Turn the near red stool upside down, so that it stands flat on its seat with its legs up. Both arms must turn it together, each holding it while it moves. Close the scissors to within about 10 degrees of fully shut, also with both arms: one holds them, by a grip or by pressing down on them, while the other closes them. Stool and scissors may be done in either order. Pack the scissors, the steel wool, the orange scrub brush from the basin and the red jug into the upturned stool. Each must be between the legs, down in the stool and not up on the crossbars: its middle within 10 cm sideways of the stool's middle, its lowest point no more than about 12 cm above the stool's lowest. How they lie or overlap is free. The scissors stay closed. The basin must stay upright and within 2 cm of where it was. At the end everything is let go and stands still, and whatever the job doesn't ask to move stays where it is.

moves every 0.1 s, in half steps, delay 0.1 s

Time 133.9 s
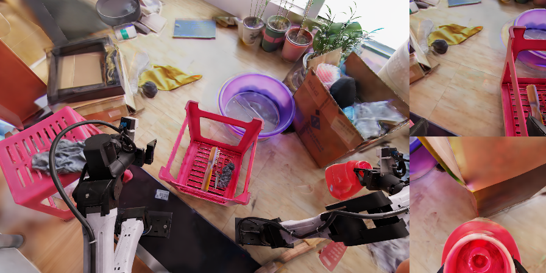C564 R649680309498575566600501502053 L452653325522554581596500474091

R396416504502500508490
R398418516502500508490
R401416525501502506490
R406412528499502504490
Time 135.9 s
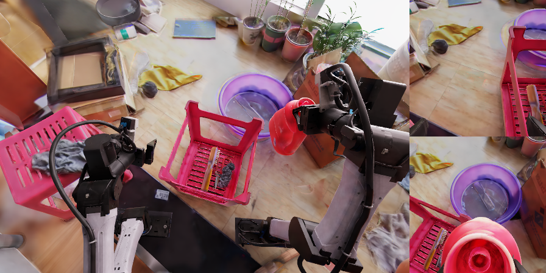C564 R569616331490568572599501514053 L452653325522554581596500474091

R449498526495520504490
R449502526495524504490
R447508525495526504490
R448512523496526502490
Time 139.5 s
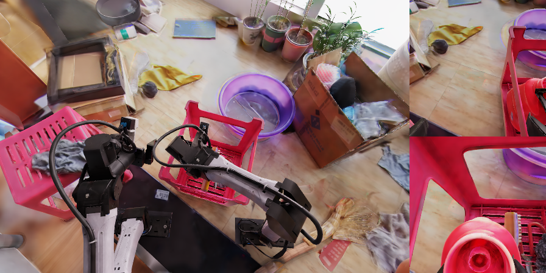C564 R498688333505575566597512480053 L452653325522554581596500474091

R518544498502502487490
R518546498501502488490
R520544499502502487490
R520544499500502486490
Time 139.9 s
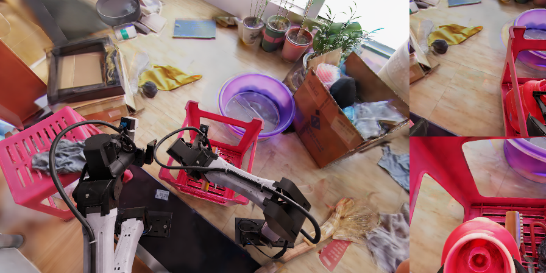C564 R498691333504575566597512480053 L452653325522554581596500474091

R520540499500502486490
R520534499501502488490
R518528498501502488490
R518526498501502488490
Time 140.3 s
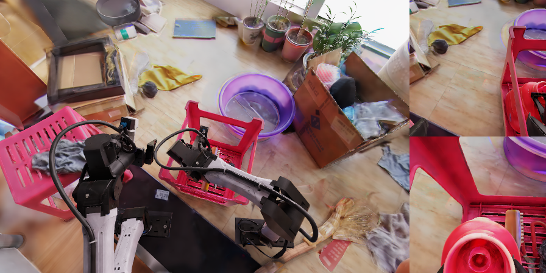C564 R498693333505575566597511480053 L452653325522554581596500474091

R517524500501502488490
R517524500501502488490
R516520501502502489490
R513510502503502492490
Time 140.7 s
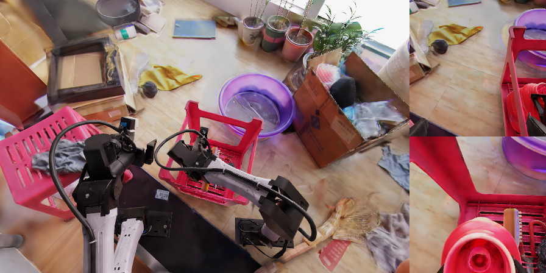C564 R499695333506575566598510480053 L452653325522554581596500474091

R513510502501502491490
R512510501500502493490
R510508499
R508508498
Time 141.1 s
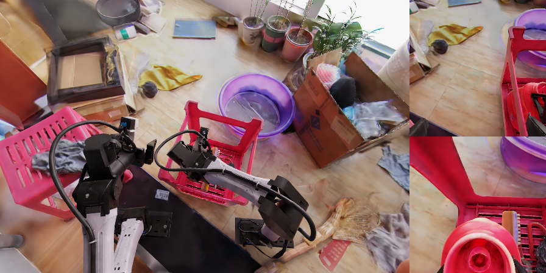C564 R499695333507574567598509480053 L452653325522554581596500474091

R508508498
R506508499
R506508499
R506508499
R504508498
R504506498
R503506499
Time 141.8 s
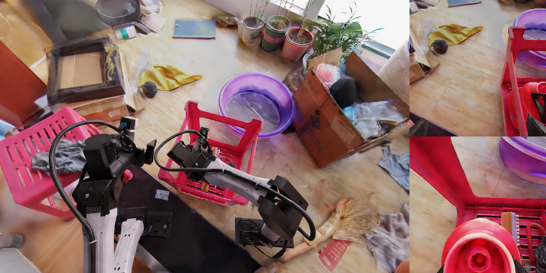C564 R500695333508573567597508479053 L452653325522554581596500474091

R501506498
R501506498
R501506498
R501506498
R499506497
R499506497
R499506497
R499506497
R501506498498498499540
R501506498498498499540
R498502499499498502532
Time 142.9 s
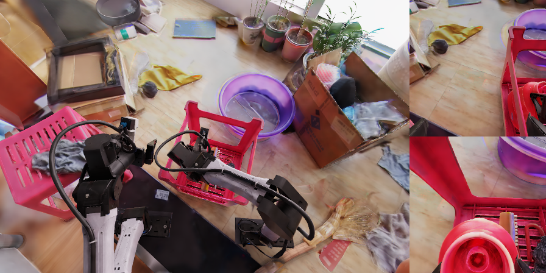C564 R501696333510573567598506479075 L452653325522554581596500474091

R492492497498498506500
R486476495500498507500
R479458495502498511500
R479432488502500511500
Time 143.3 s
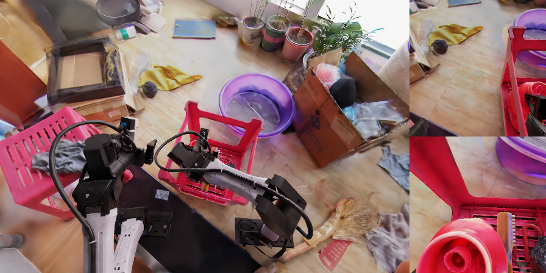C564 R501697333511573567598504479091 L452653325522554581596500474091

R477406480504500512500
R474380478506500516500
R471354483510502521500
R467330488515504527500
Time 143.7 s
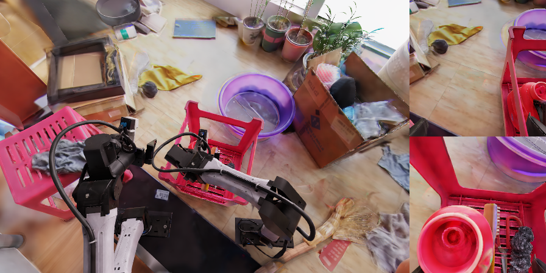C564 R503694328518577562598493481091 L452653325522554581596500474091

R468358498519504532500
R471358497519506532500
R482390498515506527500
R475410505517506528500
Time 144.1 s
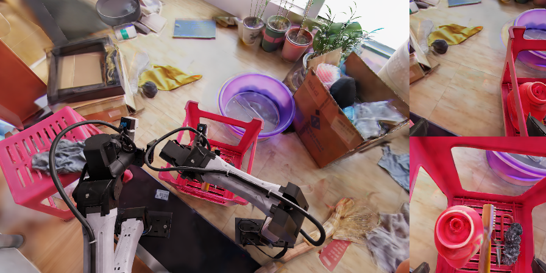C564 R502677325516577561598494482091 L452653325522554581596500474091

R482434505515504524500
R483438503513504523500
R483438503514504522500
R482438505514504522500
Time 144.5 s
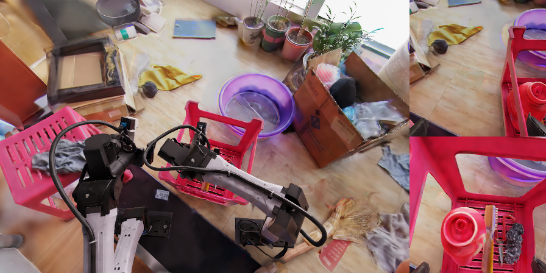C564 R501675325515577562598496481091 L452653325522554581596500474091

R488448504513504521500
R498462503510504514500
R498480503507502507500
R497494505
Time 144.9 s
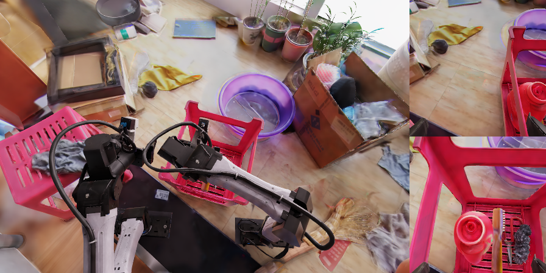C564 R500668325510575565598505480091 L452653325522554581596500474091

R498500503
hold
hold
hold
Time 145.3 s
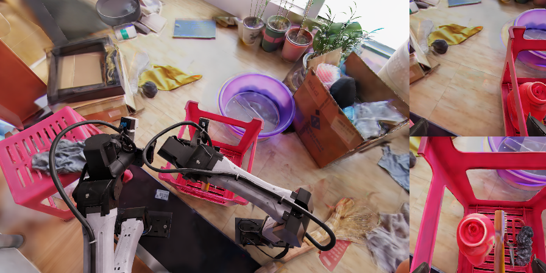C564 R499667325509574567598507480091 L452653325522554581596500474091

hold
R500504500
R500504500
R500504500
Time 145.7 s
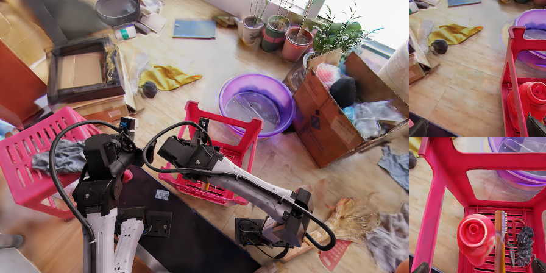C564 R499667325509574567598507480091 L452653325522554581596500474091

R500504500
R500504500
R500504500
R500504500
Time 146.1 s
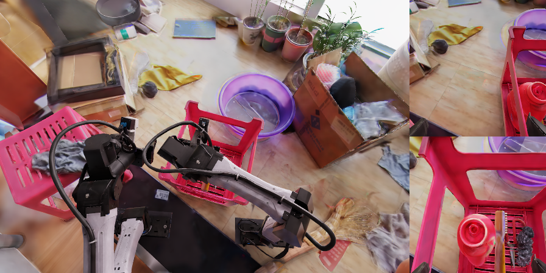C564 R499667326509574567598507480091 L452653325522554581596500474091

R500504500
R500504500
R500504500
hold
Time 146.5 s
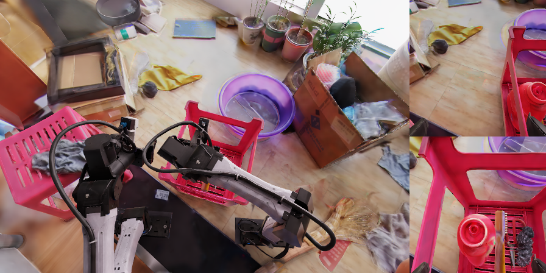C564 R499667326509574567598507480091 L452653325522554581596500474091

done
